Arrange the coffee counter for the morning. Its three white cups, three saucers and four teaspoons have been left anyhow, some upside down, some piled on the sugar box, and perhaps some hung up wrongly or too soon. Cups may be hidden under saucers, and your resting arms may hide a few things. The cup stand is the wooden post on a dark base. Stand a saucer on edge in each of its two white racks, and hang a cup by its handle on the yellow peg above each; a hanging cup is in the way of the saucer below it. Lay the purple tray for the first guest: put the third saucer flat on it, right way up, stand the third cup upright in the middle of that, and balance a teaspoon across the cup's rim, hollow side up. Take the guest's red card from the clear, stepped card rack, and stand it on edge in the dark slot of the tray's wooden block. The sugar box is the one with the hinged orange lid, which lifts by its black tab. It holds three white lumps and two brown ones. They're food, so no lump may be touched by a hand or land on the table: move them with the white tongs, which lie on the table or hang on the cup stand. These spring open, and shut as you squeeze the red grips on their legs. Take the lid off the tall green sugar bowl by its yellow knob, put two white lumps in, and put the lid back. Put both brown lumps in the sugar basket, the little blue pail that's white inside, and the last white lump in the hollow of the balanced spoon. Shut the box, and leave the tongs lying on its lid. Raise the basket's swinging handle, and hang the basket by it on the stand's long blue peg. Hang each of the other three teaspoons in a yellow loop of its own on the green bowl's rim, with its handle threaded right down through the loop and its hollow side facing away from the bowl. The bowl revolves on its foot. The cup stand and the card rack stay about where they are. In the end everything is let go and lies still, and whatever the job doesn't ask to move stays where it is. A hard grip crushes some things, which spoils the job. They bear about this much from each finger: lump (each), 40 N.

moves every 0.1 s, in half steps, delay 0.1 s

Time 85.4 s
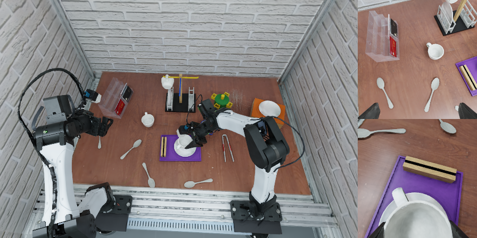C557 R503716362431570486473493596065 L428663358525571566594500465084

R501546497
R501540497
R501534497
R501530497
R501528497
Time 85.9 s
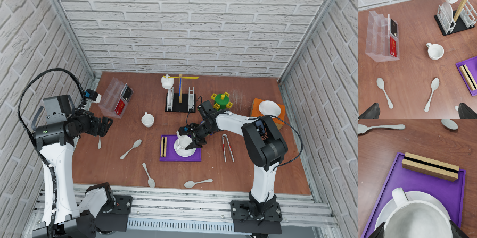C557 R503718362430570486473493596065 L428663358525571566594500465084

R503528495
R503528495495498497500
R503524495
R503516497
R502506499499500498514
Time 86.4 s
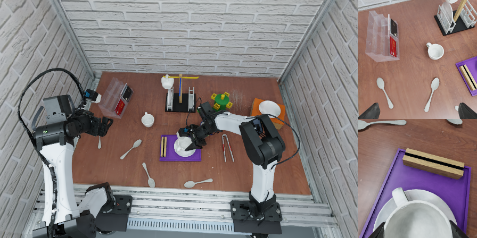C557 R503721361431571484472495596065 L428663358525571566594500465084

R502506499499500498514
R502506499499500498510
R502504499
hold
hold
